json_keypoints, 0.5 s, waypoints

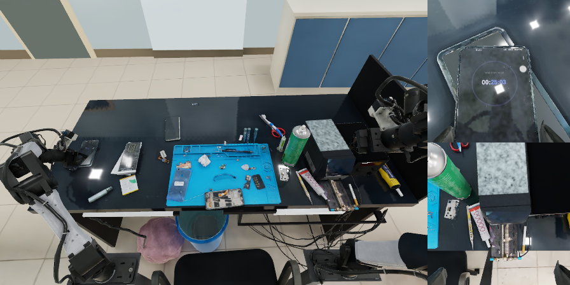R 275 -445 309, 49 -2 -87, 1 -100 2, 92. L 479 672 23, 59 -30 -75, -43 -90 2, 70. Camera -126 17 821, 64 1 -77, -1 -100 -2
{"right": {"points": [215.7, -443.3, 413.0, 274.5, -389.3, 307.4, 275.4, -501.1, 310.0]}, "left": {"points": [407.4, 707.8, 112.8, 459.4, 631.2, 24.1, 497.9, 713.0, 22.1]}}

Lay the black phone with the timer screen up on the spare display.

{"right": {"points": [215.6, -443.3, 413.1, 274.6, -389.3, 307.5, 275.4, -501.1, 310.1]}, "left": {"points": [410.4, 707.9, 117.2, 462.2, 630.9, 28.7, 500.1, 712.8, 25.6]}}
